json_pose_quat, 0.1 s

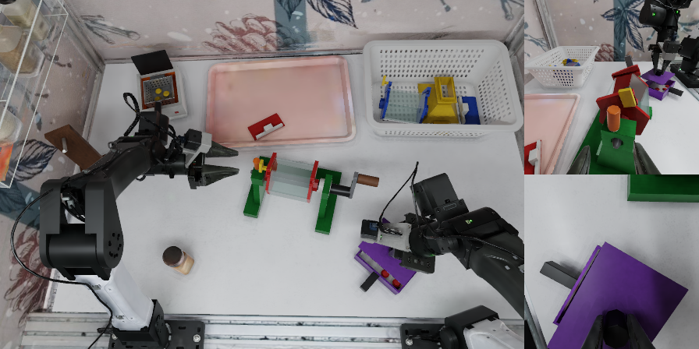R 175 -196 86, 9 31 -95, 98 -21 2, 21. L 343 139 158, 3 -99 -14, -100 -3 1, 37. Camera -11 7 905, 40 8 -91, 2 -100 -8
{"right": {"position": [0.175, -0.196, 0.086], "rotation": [0.095, -0.766, -0.622, -0.133], "gripper": 0.021}, "left": {"position": [0.343, 0.139, 0.158], "rotation": [0.460, 0.543, -0.524, 0.468], "gripper": 0.037}}

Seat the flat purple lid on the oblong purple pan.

{"right": {"position": [0.164, -0.196, 0.074], "rotation": [0.098, -0.774, -0.614, -0.122], "gripper": 0.000}}
